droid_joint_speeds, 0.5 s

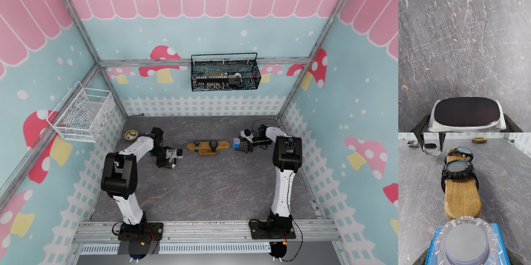R joints -6 137 102 -66 -72 -102, 439 -191 73, 4 95 -31, 100 -4 0, 65. L joints -8 105 72 -53 22 80, 333 196 53, 1 -38 -92, -100 -2 0, 64. Camera -112 34 888, 62 0 -78, -1 -100 0

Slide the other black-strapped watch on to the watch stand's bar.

[0.00, 0.00, 0.00, 0.00, 0.00, 0.00, 0.44, 0.21, 0.37, 0.25, 0.06, 0.69, 0.10, 0.45]
